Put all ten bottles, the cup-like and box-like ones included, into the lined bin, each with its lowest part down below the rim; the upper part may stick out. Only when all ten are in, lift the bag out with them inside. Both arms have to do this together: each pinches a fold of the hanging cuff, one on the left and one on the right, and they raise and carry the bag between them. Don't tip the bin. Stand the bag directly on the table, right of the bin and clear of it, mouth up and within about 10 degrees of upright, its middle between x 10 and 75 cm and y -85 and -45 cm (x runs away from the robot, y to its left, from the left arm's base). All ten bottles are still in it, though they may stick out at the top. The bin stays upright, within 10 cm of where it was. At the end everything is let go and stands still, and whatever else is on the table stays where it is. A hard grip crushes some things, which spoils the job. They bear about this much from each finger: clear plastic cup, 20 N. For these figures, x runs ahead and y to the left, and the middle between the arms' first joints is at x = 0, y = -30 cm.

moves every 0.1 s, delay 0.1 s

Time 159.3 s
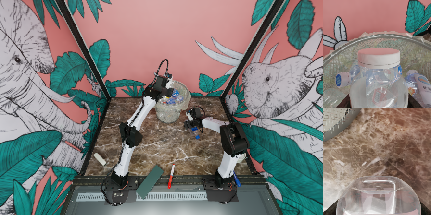C551 R563719383486590542594500533085 L518650416539553575588503452057

R498498501 L498523500494500503500
L497520500494500503500
L497522500494500503500
L497524500493500503500
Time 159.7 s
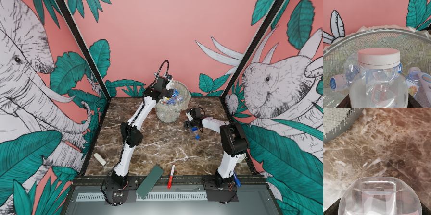C551 R563719383485590542594500534085 L518652416538555574588503452057

L498526500493500504500
L498528500492500504500
L498530500492500504500
L497532500492500505500
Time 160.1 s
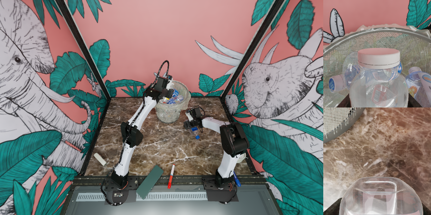C551 R563719383485590542594500534085 L518653417538555574588503453057

R500500500 L500500500500500500500
hold
hold
hold
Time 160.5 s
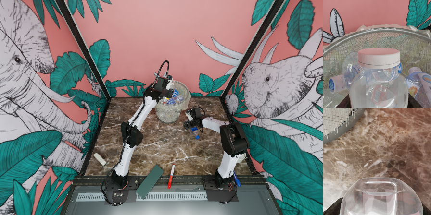C551 R563719383484589542594500535085 L518653417538555574588503453057

hold
R501499500499500500495 L499501500500500500522
R501499500499500500495 L499501500500500500522
R501498500500500500490 L499503499499500501514
